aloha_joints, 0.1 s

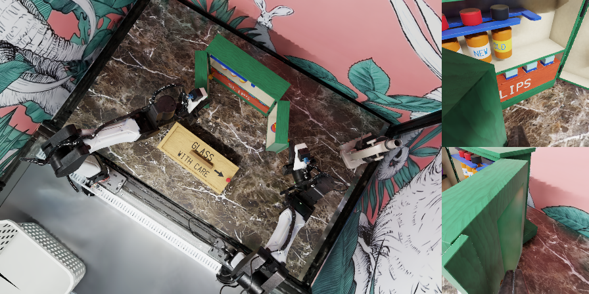R joints -9 94 53 16 -54 -20, 440 -240 192, 67 70 -26, 72 -69 0, 0. L joints -26 94 49 26 5 2, 424 77 171, 80 -50 -34, -53 -85 2, 0. Camera 203 -116 1229, 10 7 -99, 53 -85 0
[-0.449, 1.635, 0.849, 0.451, 0.085, 0.033, 0.00, -0.158, 1.642, 0.932, 0.277, -0.934, -0.354, 0.00]

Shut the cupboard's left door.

[-0.492, 1.715, 0.957, 0.507, -0.064, -0.009, 0.00, -0.158, 1.640, 0.932, 0.273, -0.934, -0.354, 0.00]
